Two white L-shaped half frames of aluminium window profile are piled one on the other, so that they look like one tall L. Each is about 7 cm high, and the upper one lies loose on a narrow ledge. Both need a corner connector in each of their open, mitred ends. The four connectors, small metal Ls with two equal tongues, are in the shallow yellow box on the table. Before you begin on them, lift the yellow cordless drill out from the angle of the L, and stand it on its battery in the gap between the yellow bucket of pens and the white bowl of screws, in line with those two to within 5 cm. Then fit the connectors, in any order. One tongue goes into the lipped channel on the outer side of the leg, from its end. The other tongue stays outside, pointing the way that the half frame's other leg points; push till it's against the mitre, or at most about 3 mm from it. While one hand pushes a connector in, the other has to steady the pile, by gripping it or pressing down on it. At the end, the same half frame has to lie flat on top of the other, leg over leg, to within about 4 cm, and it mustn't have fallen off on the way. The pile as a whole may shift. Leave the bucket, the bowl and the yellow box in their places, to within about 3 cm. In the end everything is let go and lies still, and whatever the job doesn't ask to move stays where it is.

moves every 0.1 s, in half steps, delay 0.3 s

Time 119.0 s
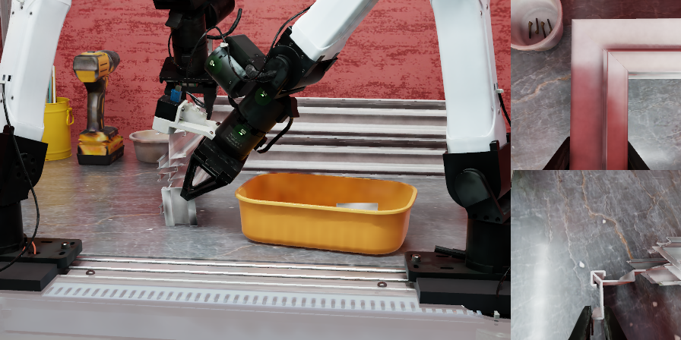C514 R475575513437575518515488598009 L475559578503589545599503489037

R485496492502492511492 L504504509
R487496493502494511492 L504504509
R489496495502494509492 L504504509
R490496498501496506492 L504504509
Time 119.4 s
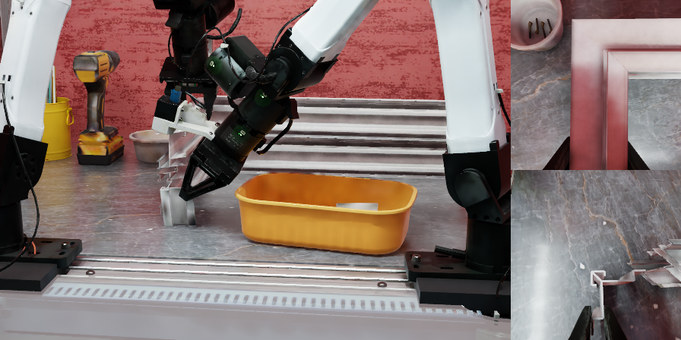C514 R475575513436574518514488598009 L475559578503589545599503489037

R492494498 L504504509
R494494501 L504504509
R496494501 L504504509
R497494503 L504504509
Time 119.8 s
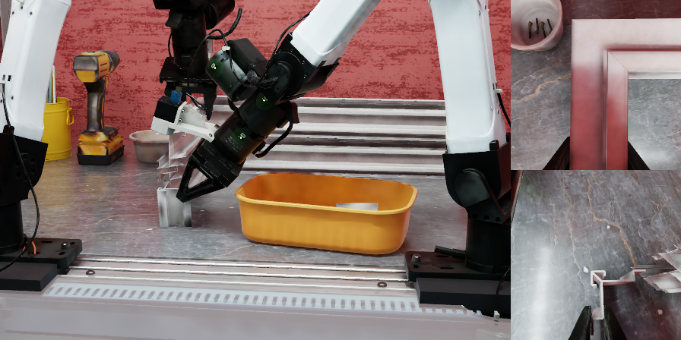C514 R474576512433572517512489599009 L475559578503589545599503489037

R497494503 L504504509
R500496502 L504504509
R500496502 L504502509
L504504509
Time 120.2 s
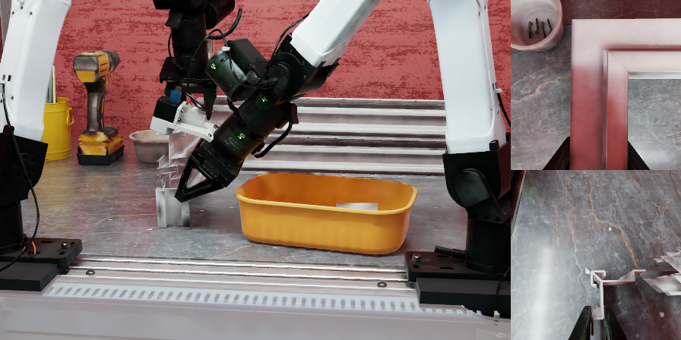C514 R473575512432572516512489599009 L475559578503589545599503489037

R500500508 L503504511
R499500514504500501492 L503504511
R499502520 L503504511
R498502524 L503504513
R496500524501500502492 L505504514
R497500528 L505504514
R497500530 L505504514
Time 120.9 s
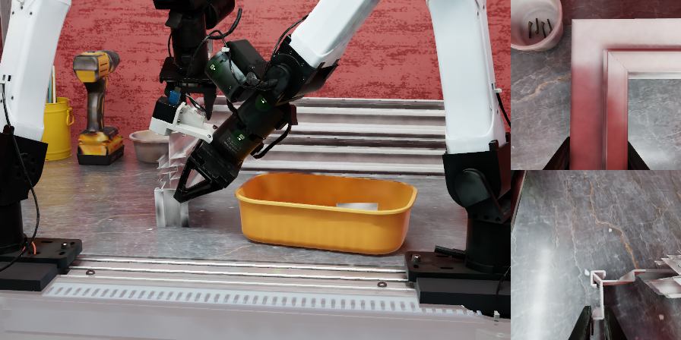C514 R473576512432571516510488599009 L475559578503589545599503489037

R497500528 L505504514
R499500529 L505504514
R500500527 L505504514
R500500525 L505504514
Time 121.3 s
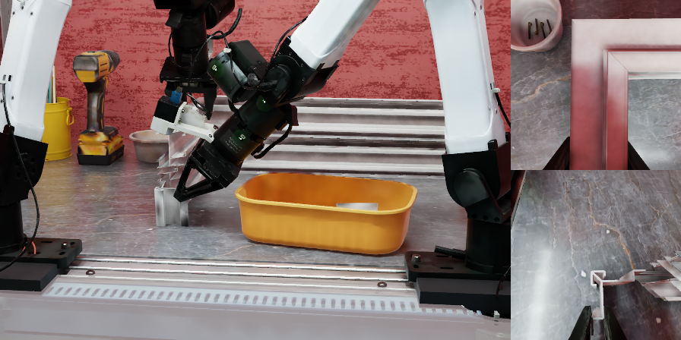C514 R473576514431571515509489599009 L475559578503589545599503488037

R501500523 L505504514
R502500519 L503504513
R500500518 L503504513
R500500516 L503504511
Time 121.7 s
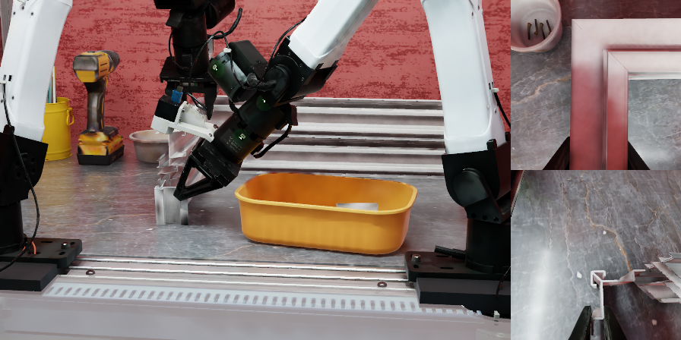C514 R473576515430570514509489599009 L475559579503589545599503488037

R502502511 L503504513
R503500505 L503504513
R502500500 L503504511
L503504513
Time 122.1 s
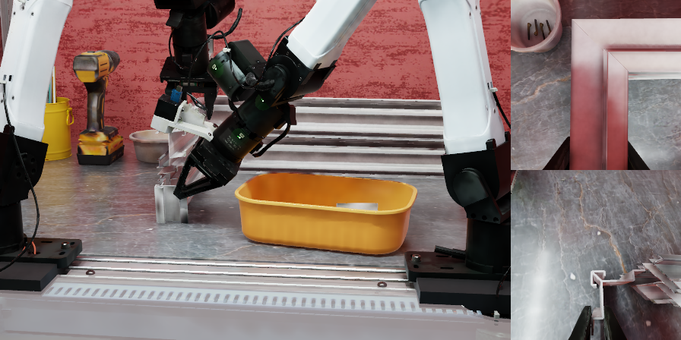C514 R472576517431570516510488599009 L475559579503590544599503488037

L503504513
L503504511
L503504511
L503504513
R502500499498500501492 L503504513
R502500499496500501492 L503504511
R502500500494500501492 L503504513
R502500500492500500492 L503504511
R500500500491500502492 L503504513
R497500497489498502492 L503504513
R495500495489498503492 L503504511
